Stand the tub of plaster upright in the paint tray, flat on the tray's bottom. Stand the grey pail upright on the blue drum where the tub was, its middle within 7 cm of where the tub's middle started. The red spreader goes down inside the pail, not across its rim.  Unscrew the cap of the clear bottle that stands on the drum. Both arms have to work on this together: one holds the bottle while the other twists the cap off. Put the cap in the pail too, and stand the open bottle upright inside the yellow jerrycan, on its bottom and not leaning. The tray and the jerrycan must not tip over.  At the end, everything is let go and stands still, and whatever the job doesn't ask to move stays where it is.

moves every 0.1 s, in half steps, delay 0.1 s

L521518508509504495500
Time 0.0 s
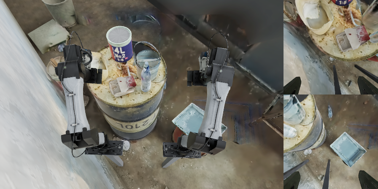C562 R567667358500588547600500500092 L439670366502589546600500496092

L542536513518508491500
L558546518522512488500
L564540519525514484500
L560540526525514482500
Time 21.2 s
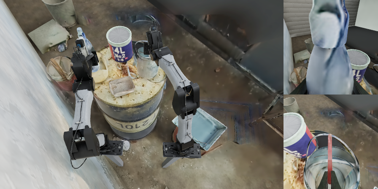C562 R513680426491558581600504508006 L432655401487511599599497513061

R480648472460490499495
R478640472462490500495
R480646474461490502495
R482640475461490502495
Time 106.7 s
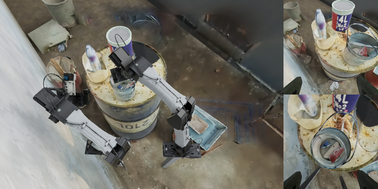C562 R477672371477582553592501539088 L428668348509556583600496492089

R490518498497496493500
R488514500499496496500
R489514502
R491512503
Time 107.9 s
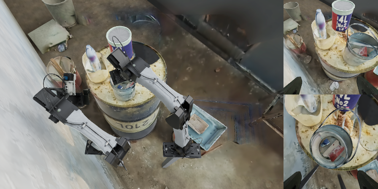C562 R476675371479583551591498541088 L428668348509556583600496492089

R500496500
R500496500
R500496500
R500496500
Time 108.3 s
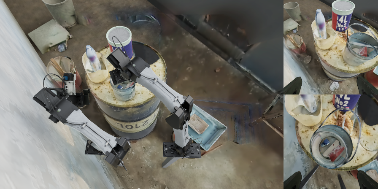C562 R476674371478583551591498541088 L428668348509556583600496492089

R500496500
hold
R500496500
R500496500
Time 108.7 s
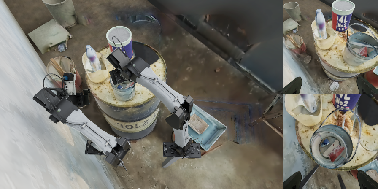C562 R476674371478583551591498541088 L428668348509556583600496492089

done
